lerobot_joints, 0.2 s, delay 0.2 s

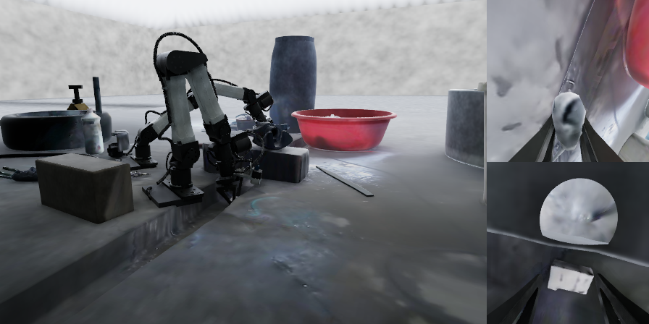R joints 5 83 16 -11 5 49, 190 -228 18, 22 -7 -97, -69 -71 -11, 74. L joints -6 147 136 -50 6 -65, 606 154 136, 47 -15 -87, 73 -49 48, 30. Camera -331 -1163 394, 50 84 -23, 86 -51 -1
{"right_j1.pos": 4.9, "right_j2.pos": 82.5, "right_j3.pos": 15.6, "right_j4.pos": -10.6, "right_j5.pos": 5.1, "right_j6.pos": 49.2, "right_grip.pos": 79, "left_j1.pos": -5.6, "left_j2.pos": 147.1, "left_j3.pos": 135.9, "left_j4.pos": -49.9, "left_j5.pos": 6.1, "left_j6.pos": -65.5, "left_grip.pos": 31}

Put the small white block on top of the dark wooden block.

{"right_j1.pos": 4.4, "right_j2.pos": 82.9, "right_j3.pos": 15.9, "right_j4.pos": -10.8, "right_j5.pos": 4.3, "right_j6.pos": 49.2, "right_grip.pos": 67, "left_j1.pos": -5.6, "left_j2.pos": 147.1, "left_j3.pos": 135.9, "left_j4.pos": -49.9, "left_j5.pos": 6.1, "left_j6.pos": -65.5, "left_grip.pos": 0}
